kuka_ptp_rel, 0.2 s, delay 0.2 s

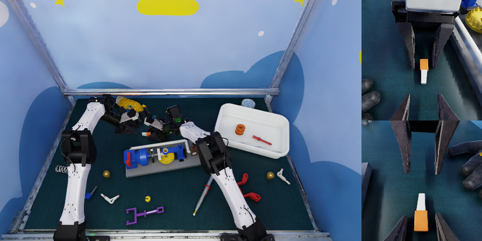R joints 28 155 124 -15 -48 -41, 502 95 15, 7 87 -49, 100 -6 4, 37. L joints -1 156 143 -79 50 93, 507 168 47, -3 -76 -65, -100 5 -1, 37. Camera -125 -58 883, 64 -1 -77, -1 -100 0

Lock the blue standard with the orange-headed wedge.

R: PTP_REL {A1 0.03, A2 -0.06, A3 0.14, A4 -0.15, A5 0.14, A6 -0.05}
R: GRIP(33.3)
L: GRIP(36.4)
